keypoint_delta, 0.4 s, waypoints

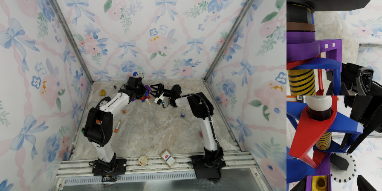R 65 687 604, -98 -14 15, 13 -99 -4, 65. L 18 659 572, 51 59 63, 53 -79 31, 8. Camera 859, 1 78 62, 100 -1 0

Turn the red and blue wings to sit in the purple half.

R496519501501510502500500511 L500500500498504499502497502
